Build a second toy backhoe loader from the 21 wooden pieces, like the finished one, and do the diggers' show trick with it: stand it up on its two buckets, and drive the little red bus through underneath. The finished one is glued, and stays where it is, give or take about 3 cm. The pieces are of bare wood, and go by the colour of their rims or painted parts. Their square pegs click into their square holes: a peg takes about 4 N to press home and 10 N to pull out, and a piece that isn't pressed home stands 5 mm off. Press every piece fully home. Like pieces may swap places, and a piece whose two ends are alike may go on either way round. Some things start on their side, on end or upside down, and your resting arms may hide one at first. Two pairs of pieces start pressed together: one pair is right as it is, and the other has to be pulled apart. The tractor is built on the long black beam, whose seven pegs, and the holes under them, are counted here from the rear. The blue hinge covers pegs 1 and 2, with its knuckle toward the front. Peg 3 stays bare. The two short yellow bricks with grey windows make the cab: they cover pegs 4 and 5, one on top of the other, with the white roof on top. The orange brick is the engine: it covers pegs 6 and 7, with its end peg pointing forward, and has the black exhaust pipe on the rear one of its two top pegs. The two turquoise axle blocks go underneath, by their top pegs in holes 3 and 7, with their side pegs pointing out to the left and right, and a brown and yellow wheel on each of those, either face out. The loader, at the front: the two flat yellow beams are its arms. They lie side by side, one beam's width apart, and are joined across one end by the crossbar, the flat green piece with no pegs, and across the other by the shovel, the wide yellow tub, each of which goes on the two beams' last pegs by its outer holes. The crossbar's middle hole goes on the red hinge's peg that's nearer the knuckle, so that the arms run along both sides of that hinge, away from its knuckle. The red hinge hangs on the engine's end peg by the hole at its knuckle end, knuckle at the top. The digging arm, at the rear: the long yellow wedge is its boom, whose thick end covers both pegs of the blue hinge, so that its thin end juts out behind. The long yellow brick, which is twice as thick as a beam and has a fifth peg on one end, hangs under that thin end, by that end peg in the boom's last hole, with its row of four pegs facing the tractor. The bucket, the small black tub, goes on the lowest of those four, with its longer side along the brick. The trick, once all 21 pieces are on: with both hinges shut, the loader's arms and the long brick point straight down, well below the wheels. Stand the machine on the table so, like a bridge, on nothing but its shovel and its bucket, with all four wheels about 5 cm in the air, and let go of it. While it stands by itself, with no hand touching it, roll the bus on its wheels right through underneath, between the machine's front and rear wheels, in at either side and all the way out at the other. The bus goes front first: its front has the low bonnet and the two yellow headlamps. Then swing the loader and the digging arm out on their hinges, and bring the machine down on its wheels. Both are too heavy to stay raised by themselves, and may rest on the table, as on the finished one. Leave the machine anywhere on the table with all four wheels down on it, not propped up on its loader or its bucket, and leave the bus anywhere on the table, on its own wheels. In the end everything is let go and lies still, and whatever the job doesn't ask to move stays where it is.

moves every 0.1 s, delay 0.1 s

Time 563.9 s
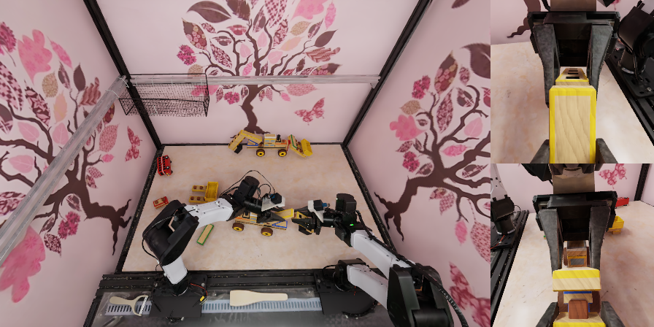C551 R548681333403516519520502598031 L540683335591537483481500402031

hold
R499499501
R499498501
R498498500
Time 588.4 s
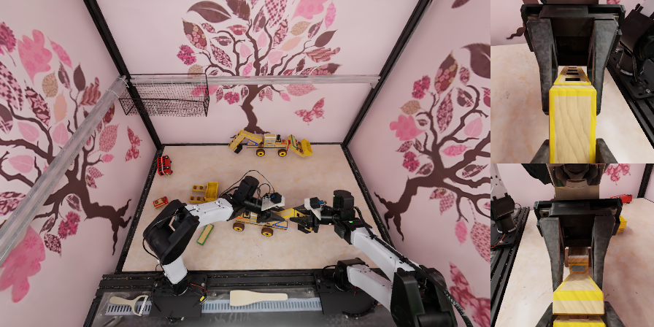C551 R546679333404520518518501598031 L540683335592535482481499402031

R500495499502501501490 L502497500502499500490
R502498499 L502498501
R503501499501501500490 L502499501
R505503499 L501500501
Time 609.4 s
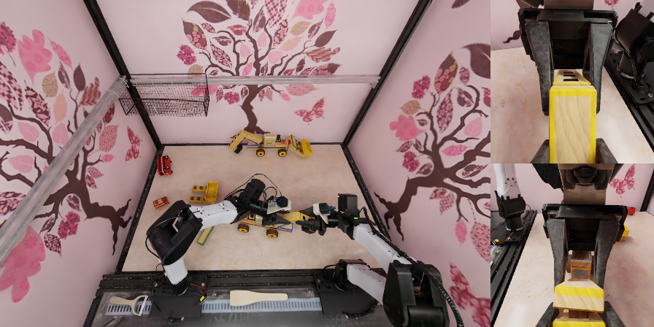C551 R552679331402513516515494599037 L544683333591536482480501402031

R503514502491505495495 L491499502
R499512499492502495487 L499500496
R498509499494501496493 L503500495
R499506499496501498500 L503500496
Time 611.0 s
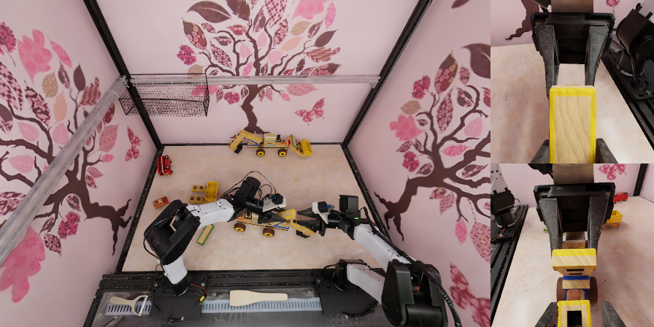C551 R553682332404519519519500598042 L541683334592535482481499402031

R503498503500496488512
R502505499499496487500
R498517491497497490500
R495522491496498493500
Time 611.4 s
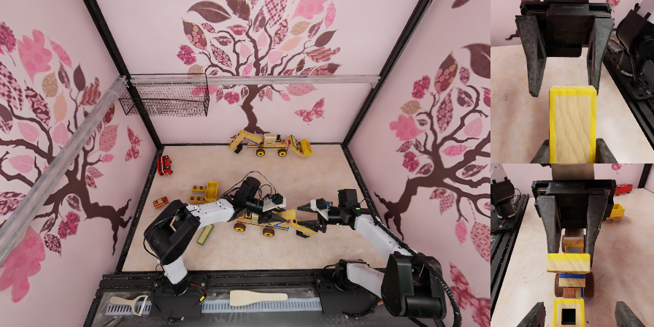C551 R553682332405528515516499599053 L541683334592535482481499402031

R496518494497499496500
R496517499498500497500
R496514504
R496512504
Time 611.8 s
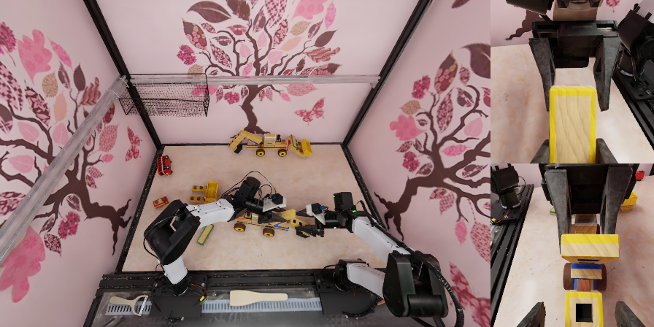C551 R551687330406531512513500599053 L541683334592535482481499402031

R496511505
R497509506
R496510505
R498508505
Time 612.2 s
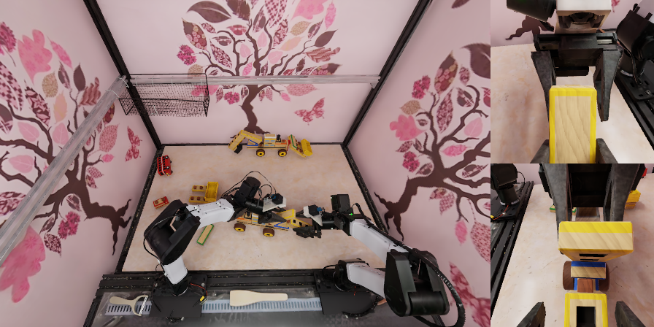C551 R550690330406531512513501599053 L541683334592535482481499402031

R498507505
R498507505
R498507504
R498506504
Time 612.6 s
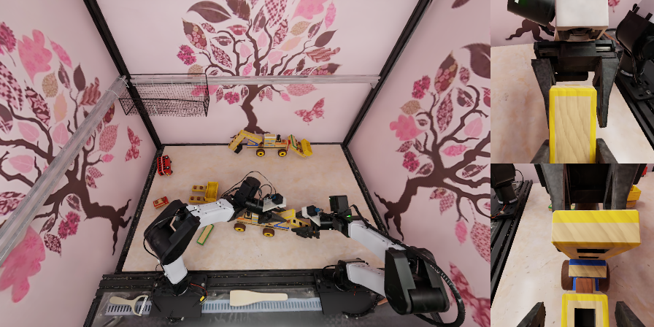C551 R549692330406531512513501599053 L541683334592535482481499402031

R499504504
R500503504
R500504503
R500504503
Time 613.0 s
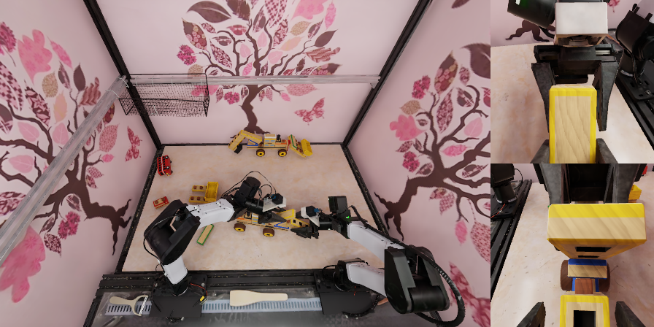C551 R548693331406531513514500599053 L541683334592535482481499402031

R500504503
R500503502
R500502501
R500502501
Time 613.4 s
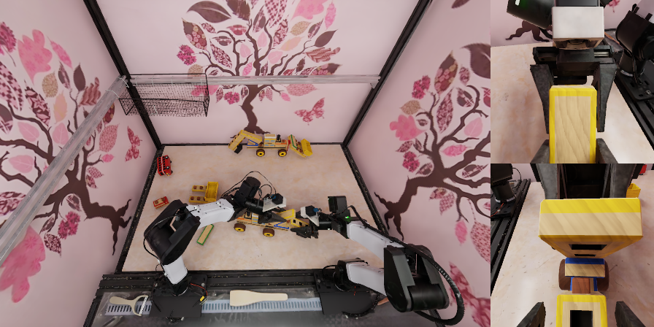C551 R548693331406532513514501599053 L541683334592535482481499402031

R500502501499501500464
R500502501500501500464
R500501501500500500480
R500501500500500500487
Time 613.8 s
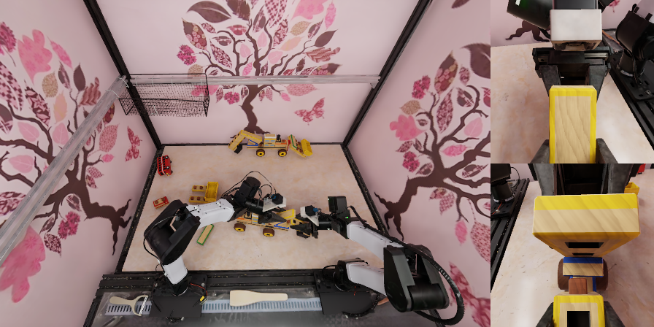C551 R548693331406532514515501599031 L541683334592535482481499402031

R500501499500500500487
R500501499500500500487
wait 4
R500490503503500501490
R499479507506500501490
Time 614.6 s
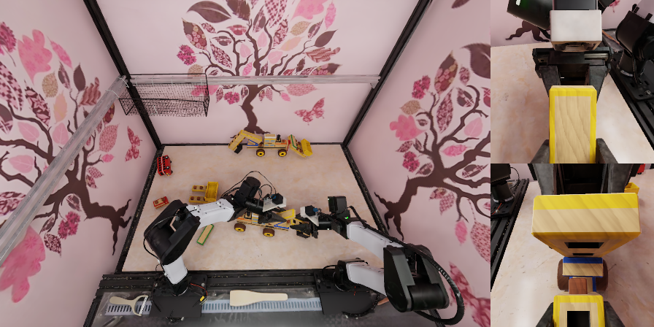C551 R548693331406532514515501599031 L541683334592536482481499402031

R499473507506500502490 L499500501
R499469507505500502490 L497501501
R498472504504500504490 L495497501501500499490
R498475502503500506490 L493492500502501498490
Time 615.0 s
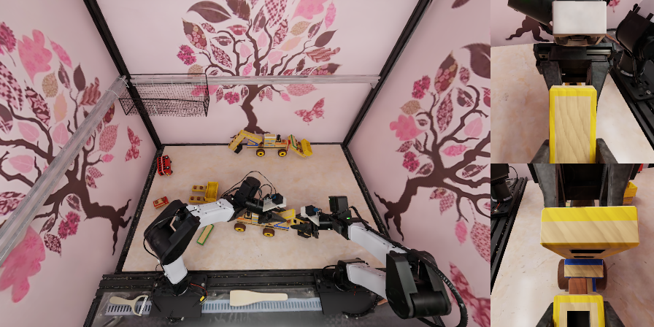C551 R549692331407534515517501599031 L541683334592536482481499402031

R497474503504500508490 L490492500
R497474503505499509490 L487493500
R497476502503499509490 L486493500
R498476501503499509490 L486494499502501498490
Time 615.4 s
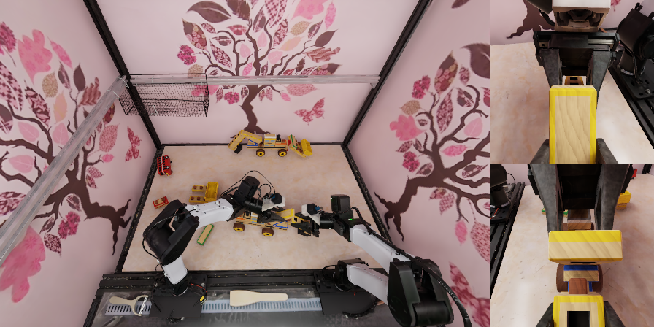C551 R548689332406531518518499598031 L540683335592536482482498402031

R498477501503499508490 L487498497501502498490
R498478501504499508490 L488502497501502499490
R498483501502499506490 L489501496
R499487501500499505490 L490501496
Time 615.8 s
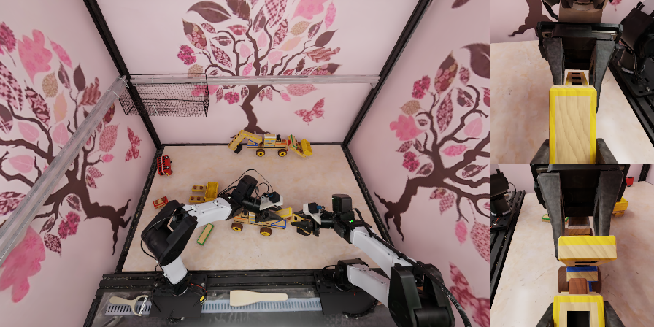C551 R548686332406527519520500598031 L538683336592536482482498402031

R498485501502499505490 L491501496
R496483502503499505490 L491501496
R496482502504498505490 L491501496
R496482502505498504490 L491501496
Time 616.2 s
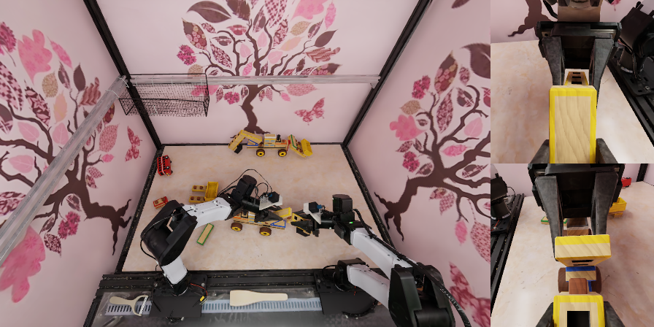C551 R548686332406526520521502598031 L538683336592536482482499402031

R495483501504498504490 L493501496
R495485501503498503490 L496501497
R496488501502498503490 L499500497
R497490501502499502490 L500500497
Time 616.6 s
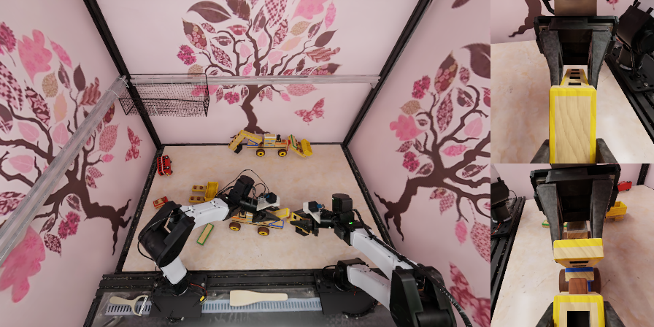C551 R547685332405525519520502598031 L536683336592536482481500402031

R497490502503499502490 L500501497
R497490502503499502490 L500501497
R498489503503499502490 L500500498
R498490503503499502490 L500501498
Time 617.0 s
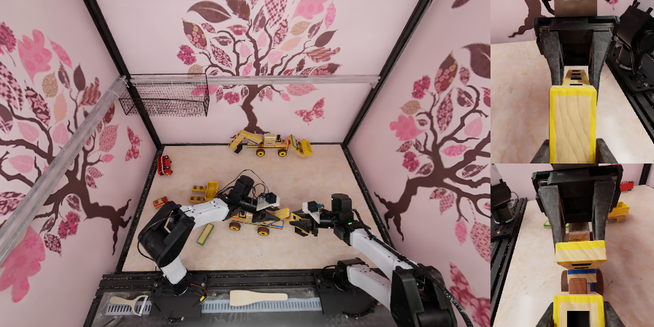C551 R546684332405525518520503598031 L536683335592536482481500402031

R498490503504499501490 L500501498
R498490503504499501490 L500501498
R499490503504499501490 L500501498
R499490504504500501490
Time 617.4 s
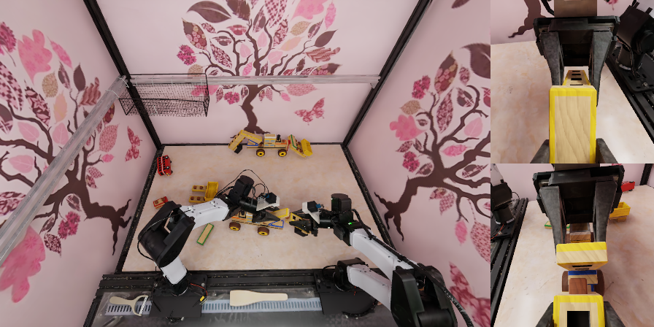C551 R546684332405525518519503598031 L536683335592536482481500402031

R499490504503500501490
R500491503503500501490
R500492503
R500495501
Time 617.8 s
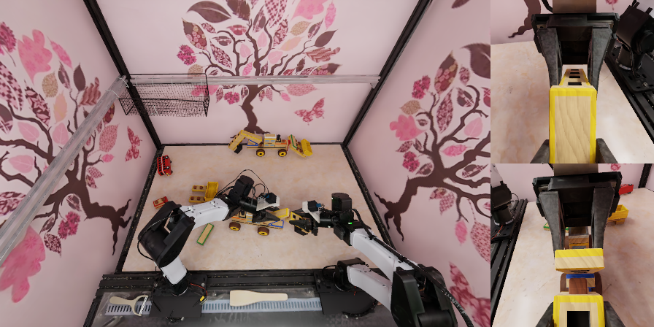C551 R546683333405524519519501598031 L536683335592536482481500402031

R500498500
hold
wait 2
R501497500501500502490
R503495500503499503490
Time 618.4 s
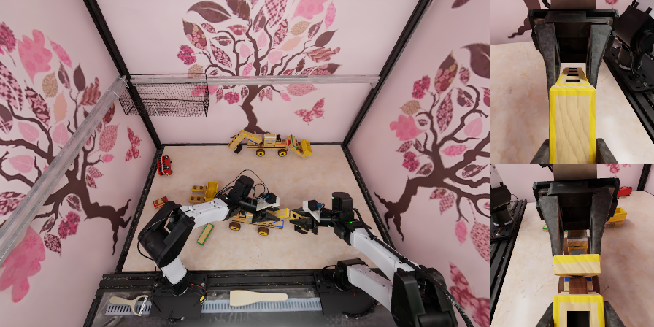C551 R546682333405524519519500598031 L536683335592536482481500402031

R502497499502499503490
R501501498
R500502498
R500503497
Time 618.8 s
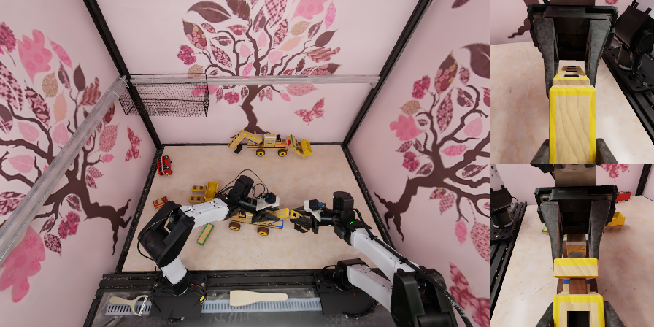C551 R546681333404522519519498598031 L535683335592535482481500402031

R500504497
R500504497
R500504497
R500503497
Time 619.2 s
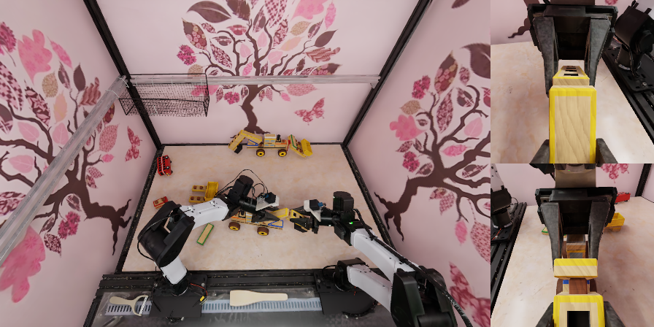C551 R546680333404521519519497598031 L535683336592535482481500402031

R499503497
R499503498
R499502499
hold
